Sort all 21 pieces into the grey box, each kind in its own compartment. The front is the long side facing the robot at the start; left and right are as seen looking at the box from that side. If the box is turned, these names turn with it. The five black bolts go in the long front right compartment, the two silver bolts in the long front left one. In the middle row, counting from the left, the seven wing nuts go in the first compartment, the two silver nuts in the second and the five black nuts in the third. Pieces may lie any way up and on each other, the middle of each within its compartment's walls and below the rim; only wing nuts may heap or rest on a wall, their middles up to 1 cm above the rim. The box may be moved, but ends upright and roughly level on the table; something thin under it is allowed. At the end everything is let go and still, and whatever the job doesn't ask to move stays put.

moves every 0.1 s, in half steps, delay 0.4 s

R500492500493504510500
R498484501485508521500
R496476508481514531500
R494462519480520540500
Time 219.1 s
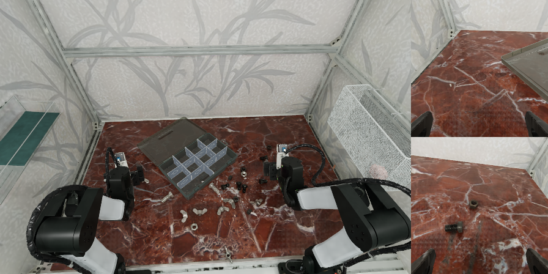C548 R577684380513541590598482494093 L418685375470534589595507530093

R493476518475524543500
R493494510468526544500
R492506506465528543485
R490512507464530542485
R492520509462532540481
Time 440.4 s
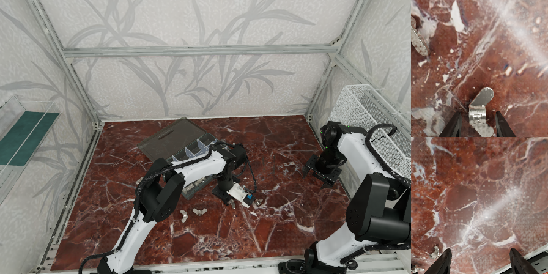C548 R599676348499600499574500432059 L525702343523596481437499422033

hold
hold
hold
hold
L498496501500500500467
L498496501500500500467
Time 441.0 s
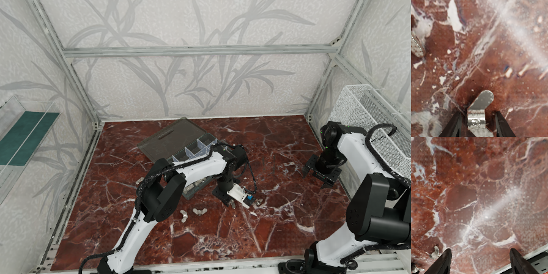C548 R599676348499600499574500432059 L525703343522596480437498423033

L498494501500500500483
L498494501500500500483
L493470508500500500483
L487448512
L484424519502496499490
L480412520501494502490
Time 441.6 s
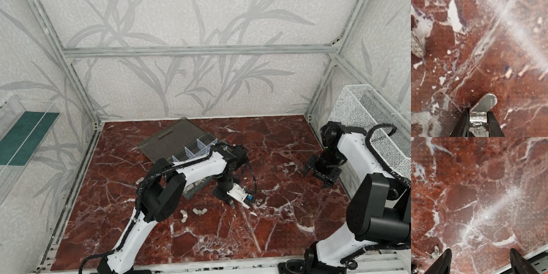C548 R599676348499600499574500432059 L525703343522596480437498422019

L465418523502480509490
L453426524501466514490
L438438523501456522490
L427438529503450525490
L422432535508448524490
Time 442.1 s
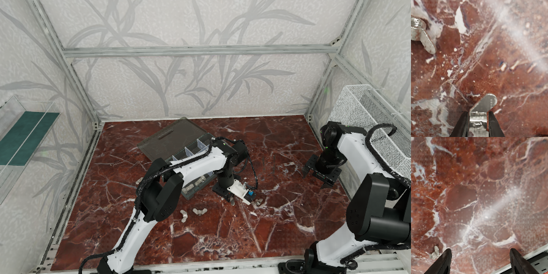C548 R599676348499600499574500432059 L524696344521596479438496421019

L415426540512446523490
L412426542514446522490
L411430541515446524490
L407438539515446524490
L406444537515444527490
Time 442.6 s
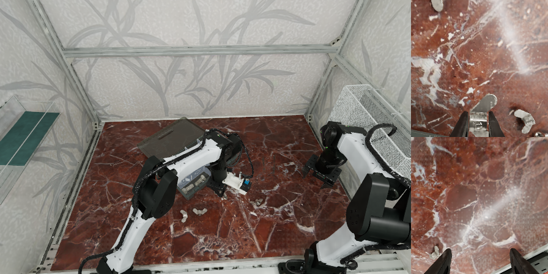C548 R599676348499600499574500432059 L515692347513597479461485409019

L403446537516444525490
L399450535516444525490
L399454535516446525490
L399456532516446525490
L401462531518446524490
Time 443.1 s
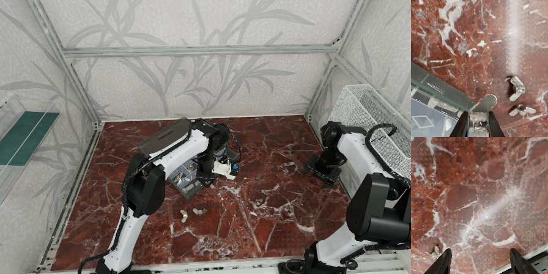C548 R599676348499600499574500432059 L501685353505599485495485401019

L402466529519446526490
L407470529521446525490
L412474532522446523490
L424486531523446525490
L434496536525446524490
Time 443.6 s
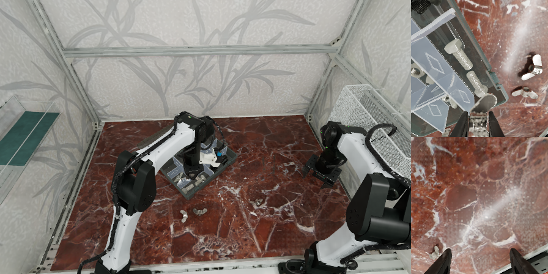C548 R599676348499600499574500432059 L486682359497599490529492405019

L457518536524458519490
L473534535521472515490
L480534530515482511490
L484536529512490509490
L486538528509494508490
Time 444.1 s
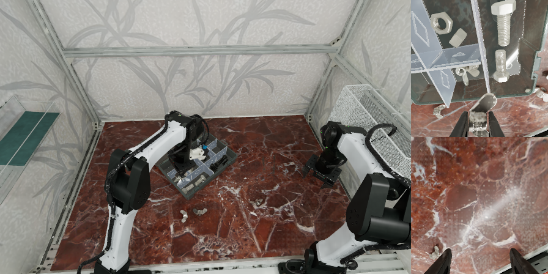C548 R599676348499600499574500432059 L475683363487599494558502418019

L483538525509496508490
L484534522507498510490
L483526520507498510490
L484522522507498510490
L481520519507498510490
